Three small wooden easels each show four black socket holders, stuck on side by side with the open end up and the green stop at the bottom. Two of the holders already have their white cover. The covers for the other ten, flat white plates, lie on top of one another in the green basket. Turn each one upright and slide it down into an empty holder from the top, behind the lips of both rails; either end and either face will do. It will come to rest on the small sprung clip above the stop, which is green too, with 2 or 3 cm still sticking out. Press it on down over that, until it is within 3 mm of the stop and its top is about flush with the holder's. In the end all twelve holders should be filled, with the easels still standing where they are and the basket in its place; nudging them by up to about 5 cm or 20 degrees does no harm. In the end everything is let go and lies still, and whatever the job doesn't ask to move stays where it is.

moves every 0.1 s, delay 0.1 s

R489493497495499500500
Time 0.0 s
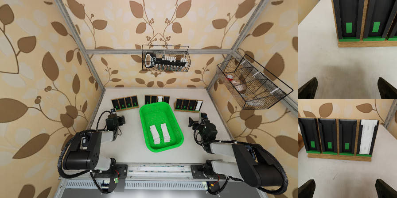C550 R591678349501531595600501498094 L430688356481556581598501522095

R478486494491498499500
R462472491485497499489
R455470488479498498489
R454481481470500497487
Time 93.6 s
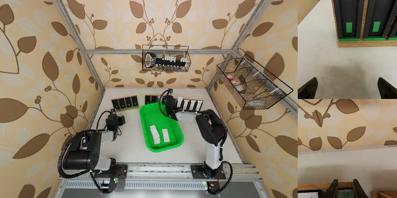C550 R540664397509525596599503490024 L430689356481556581598501522095

R498523495493498496500
R498524495492497496500
R498524495492497496500
R498524495492497496500
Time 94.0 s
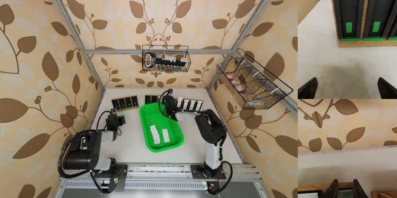C550 R540664397510524597599503489024 L430689356481556581598501522095

R498509496492497496500
R499495498492497496500
R500478499492497496500
R502461500493497497500
R516456499496498498500
R531449498
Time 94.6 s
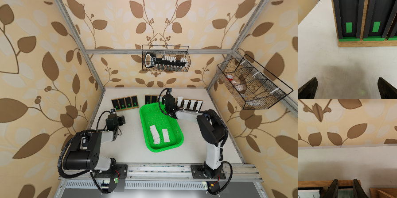C550 R539664396508533594600497492024 L430689356481556581598501522095

R535448499504501502500
R544449500507502503500
R546453499509502503500
R542457497509501503500
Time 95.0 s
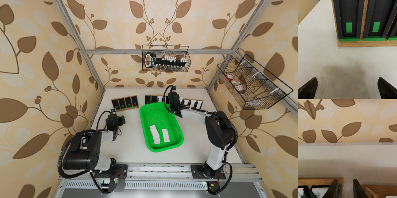C550 R549661395509538592600496492024 L430689356481556581598501522095

R538456499510501504500
R531452501512500504500
R527451502513500504500
R531453503513503503500
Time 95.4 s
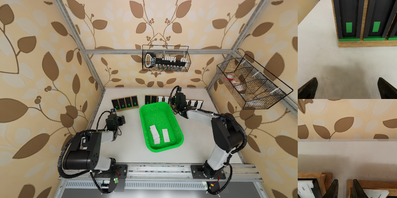C550 R557663392507542591600496494024 L430689356481556581598501522095

R533454504513505503500
R529458504513506502500
R524461504513505502500
R521463505513505501500
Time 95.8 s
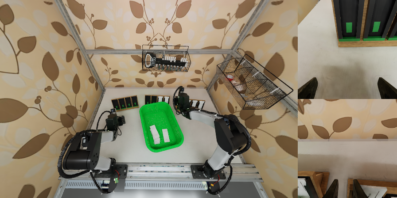C550 R561663391505541591600498495024 L430689356481556581598501522095

R521465505512506501500
R522465505512506501500
R522467505512506501500
R522466506511506501500
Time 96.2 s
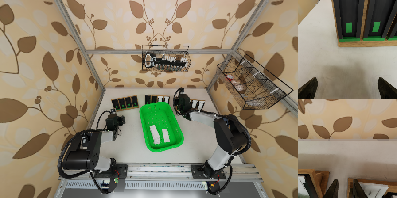C550 R561664391504540592600498496024 L430689356481556581598501522095

R522465507511507501500
R522464507511507501500
R522463507511507501500
R522463507511507501500
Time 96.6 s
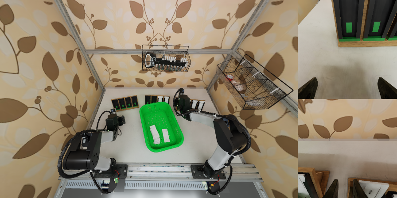C550 R561664390504540592600498497024 L430689356481556581598501522095

R522463507510507501500
R519465506510506501500
R513468505509505501500
R504475504508503501500
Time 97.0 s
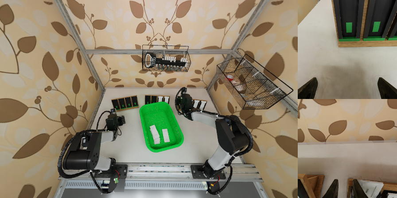C550 R566660392508536593600499492024 L430689356481556581598501522095

R498485503505501501500
R492494502
R490498501500497501500
R492499501500497501500
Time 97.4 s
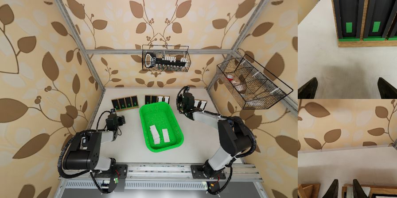C550 R569656392513531594599499487024 L430689356481556581598501522095

R492499501500497501500
R492501500499497500500
R493501500499497500500
R494502500
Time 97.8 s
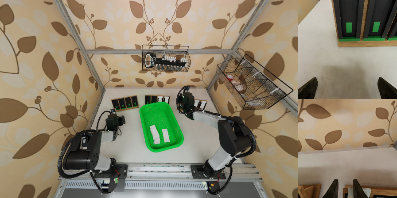C550 R568655393512530595599500488024 L430689356481556581598501522095

R497504500
R499504500
R500504500
R500504500
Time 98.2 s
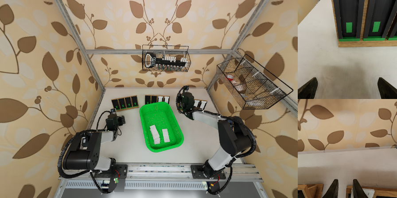C550 R567654393510530595599500490024 L430689356481556581598501522095

R501503500
R501504499
R501503499
R501503500
R501503500
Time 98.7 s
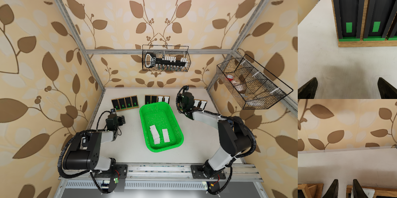C550 R567655393510531595599500490024 L430689356481556581598501522095

R500502500
hold
R506502502500502500500
R512501504500503500500
R512501504500503500500
R514501505500504500500
R516502505500504500500
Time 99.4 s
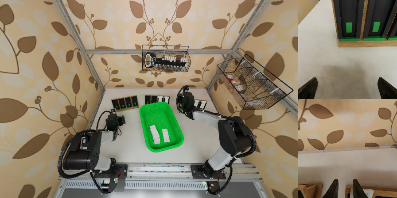C550 R568654393510531595599500489024 L430689356481556581598501522095

R516503505499505500500
R516504505499505500500
R514504505499504500500
R514506505499504500500
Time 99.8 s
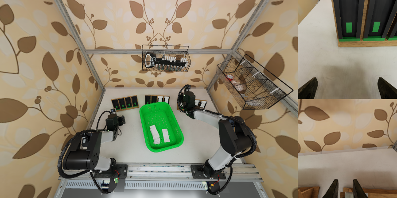C550 R571653394512530595599500487024 L430689356481556581598501522095

R515507504499505500500
R514507504499505500500
R511506503499504500500
R510505503499503500500
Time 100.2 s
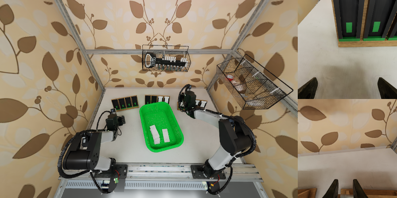C550 R573654395514530594599500485024 L430689356481556581598501522095

R509505502499503500500
R508505502499503500500
R508505502499503500500
R507505502499503500500
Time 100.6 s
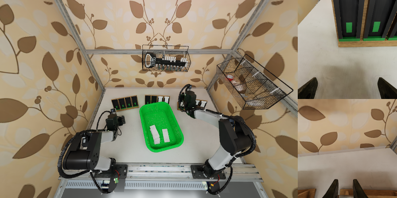C550 R573654395514531594599500485024 L430689356481556581598501522095

R507504502
R505503501
R503502500
hold
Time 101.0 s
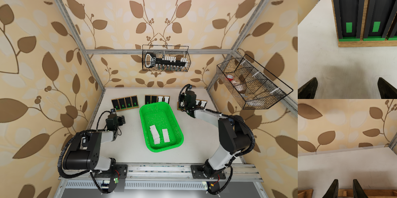C550 R575655395516531594599499483024 L430689356481556581598501522095

hold
hold
hold
R499506498
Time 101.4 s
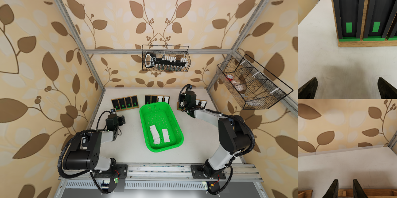C550 R575655395517531593598499482024 L430689356481556581598501522095

R499512496
R498518493
R498523491
R497524490
R497522491
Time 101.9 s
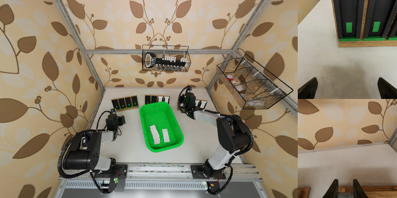C550 R576660394518532593598499482024 L430689356481556581598501522095

R497517492
R496518492
R495517492
R495519491
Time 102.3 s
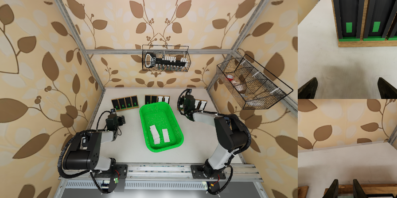C550 R576663393518530594598500481024 L430689356481556581598501522095

R495519491
R494519491
R494521490498498499500
R493523489497498499500
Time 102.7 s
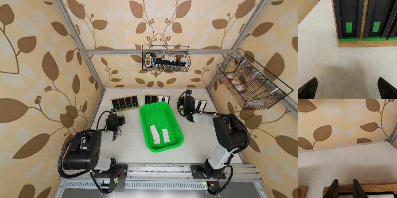C550 R576664393519528594598501480024 L430689356481556581598501522095

R493525489496498498500
R493526489495498498500
R493526490494498498500
R494526490493497498500
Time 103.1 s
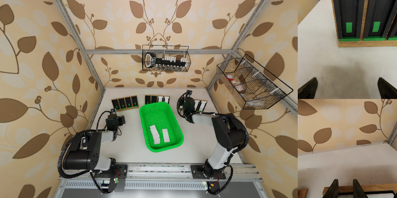C550 R576663392519525595598502479024 L430689356481556581598501522095

R493526490492497498500
R493526490492497498500
R493526490492497498500
R494526490492497498500
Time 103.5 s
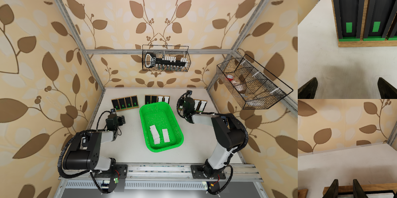C550 R576663392520524595598503479024 L430689356481556581598501522095

R494525491491497498500
R496525492491497498500
R497524493491498498500
R498521495492498498500
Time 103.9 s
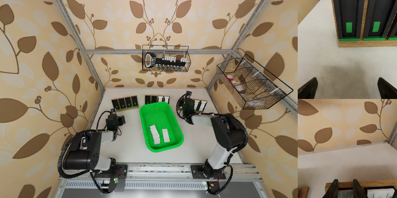C550 R575664391519523595598503479024 L430689356481556581598501522095

R498522495491498498500
R499508496491498498500
R499494497491498498500
R493479489488497498500
R488464481487496499500
R481465471487495500500
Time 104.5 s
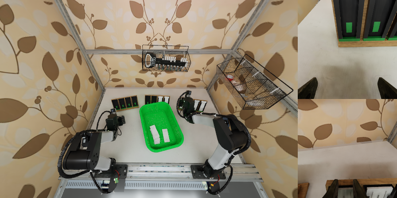C550 R574664389518532593598499481024 L430689356481556581598501522095

R477466467489496501500
R477468466492497503500
R485468477496499503500
R487466478498500504500
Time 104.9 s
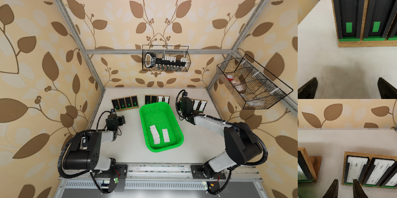C550 R565665377512551585599493490024 L430689356481556581598501522095

R487463477498501504500
R481460472498500505500
R485458481501501505500
R487460481501502505508
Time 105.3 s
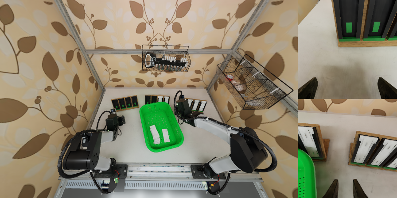C550 R559666366508562578600492496024 L430689356481556581598501522095

R487464478499502505508
R482464472497501505505
R486462480500502505500
R487464480500502506508
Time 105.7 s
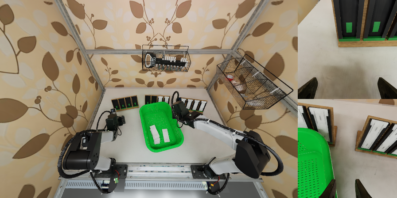C550 R552666356506571570600492500031 L430689356481556581598501522095

R486468477498502505508
R481469472496501505505
R484467480499501506500
R485472479498502507509
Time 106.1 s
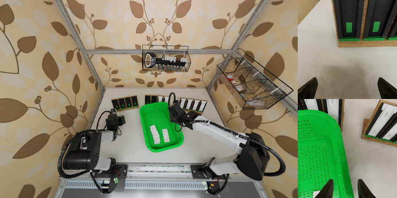C550 R546665346505578562600491503038 L430689356481556581598501522095

R484479476495501507509
R477480471493500507505
R479479479496500507500
R480489480495500507508
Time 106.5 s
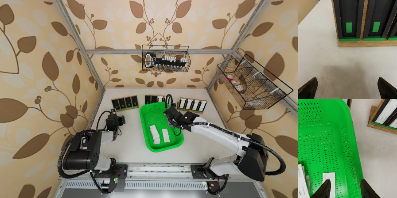C550 R541664336504584554599492506047 L430689356481556581598501522095

R482498480493500506508
R480501479493500506505
R479499482494500507500
R483498490497500507500
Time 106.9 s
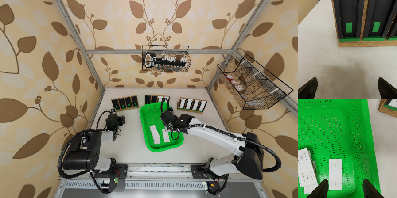C550 R536668328503590544599492509055 L430689356481556581598501522095

R488498497499501507500
R491499502500501507500
R492500503501501506500
R490499505502501506500
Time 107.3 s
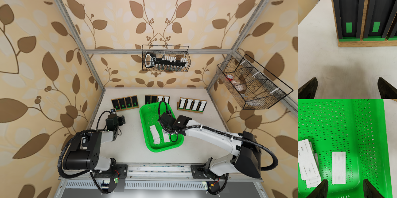C550 R535672324502592539599493510055 L430689356481556581598501522095

R489497506503501507500
R489496507503500507500
R489496506503500507500
R488494507504500507500
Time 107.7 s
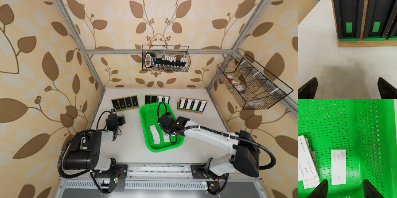C550 R535676323503593537599494510055 L430689356481556581598501522095

R489492508504500507500
R489489509505500507500
R490488509505500507500
R491488509505500506500
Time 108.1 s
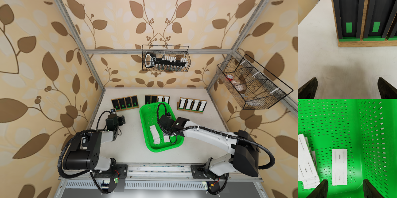C550 R534677322502593536599494510055 L430689356481556581598501522095

R491487509505500506500
R492487508504500505500
R494488507504500504500
R495489506503500504500
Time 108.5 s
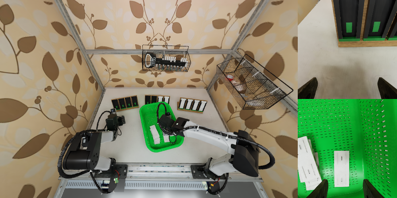C550 R533677323500593537599496510055 L430689356481556581598501522095

R496489505503500503500
R497490504502501503500
R499494502
R501498501
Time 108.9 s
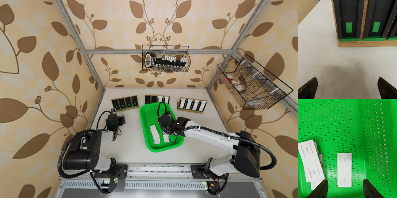C550 R532674324497592540600499510055 L430689356481556581598501522095

hold
R501502499
R501502499
R501502499
R501501499
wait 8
R500507502
R500514505
R498526510
R498538514
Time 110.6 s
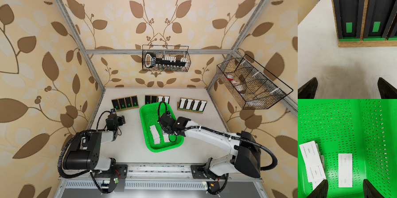C550 R531674325496591540600500509055 L430689356481556581598501522095

R498535511
R497533511
R494527511502498501500
R495528511
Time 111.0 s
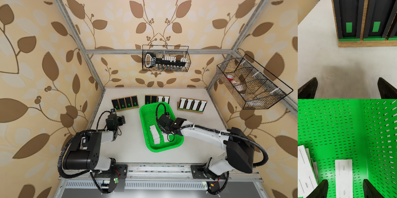C550 R531683328498592539600499507055 L430689356481556581598501522095

R497525508
R498522506
R499519505
R500519504
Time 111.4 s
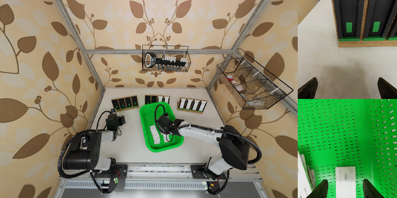C550 R530688330497591540600500508055 L430689356481556581598501522095

R501520503
R501518502
R501518501
R502518501
